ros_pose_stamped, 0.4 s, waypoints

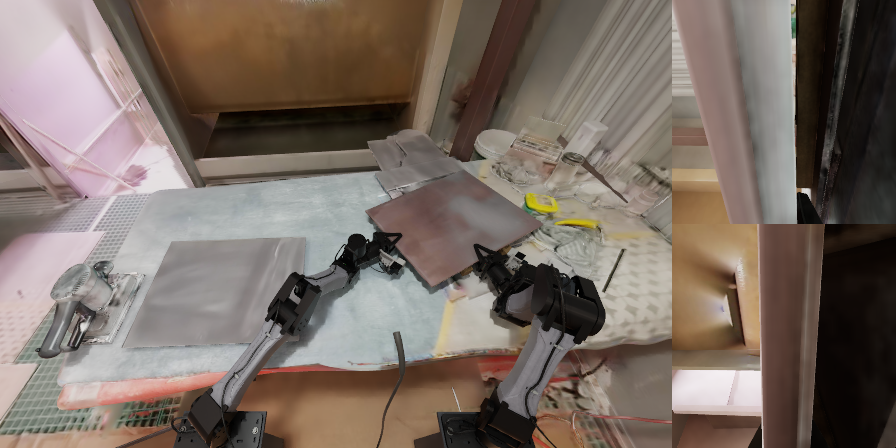R 485 -434 73, 95 29 -5, -4 -4 -100, 16. L 540 -181 67, 44 -89 4, 3 -3 -100, 17. Camera -54 19 825, 66 2 -75, 1 -100 -2
right_pose: {position: {x: 0.4850, y: -0.4340, z: 0.0735}, orientation: {x: -0.589, y: 0.421, z: -0.418, w: 0.549}}
right_gripper: {position: 0.0159}
left_pose: {position: {x: 0.5395, y: -0.1806, z: 0.0669}, orientation: {x: -0.153, y: 0.675, z: -0.701, w: 0.170}}
left_gripper: {position: 0.0166}

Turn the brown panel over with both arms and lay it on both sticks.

right_pose: {position: {x: 0.4652, y: -0.4435, z: 0.0883}, orientation: {x: -0.580, y: 0.380, z: -0.475, w: 0.542}}
right_gripper: {position: 0.0000}
left_pose: {position: {x: 0.5274, y: -0.1815, z: 0.0889}, orientation: {x: -0.132, y: 0.653, z: -0.721, w: 0.189}}
left_gripper: {position: 0.0000}
